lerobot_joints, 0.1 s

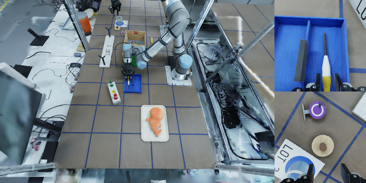R joints 78 -62 75 -106 -90 -136, 704 -390 190, 1 0 -100, 83 56 1, 46. L joints -81 -113 -118 -35 120 -83, 517 453 44, -3 50 -87, 100 7 1, 26. Camera 455 1131 1014, -2 -48 -87, -100 -1 3
{"right_j1.pos": 77.7, "right_j2.pos": -61.8, "right_j3.pos": 75.4, "right_j4.pos": -105.8, "right_j5.pos": -90.0, "right_j6.pos": -136.2, "right_grip.pos": 54, "left_j1.pos": -81.1, "left_j2.pos": -112.8, "left_j3.pos": -118.4, "left_j4.pos": -34.7, "left_j5.pos": 119.9, "left_j6.pos": -83.4, "left_grip.pos": 31}

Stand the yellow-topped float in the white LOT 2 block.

{"right_j1.pos": 77.7, "right_j2.pos": -61.8, "right_j3.pos": 75.4, "right_j4.pos": -105.8, "right_j5.pos": -90.0, "right_j6.pos": -136.2, "right_grip.pos": 54, "left_j1.pos": -80.9, "left_j2.pos": -113.5, "left_j3.pos": -118.6, "left_j4.pos": -33.7, "left_j5.pos": 119.9, "left_j6.pos": -83.4, "left_grip.pos": 31}
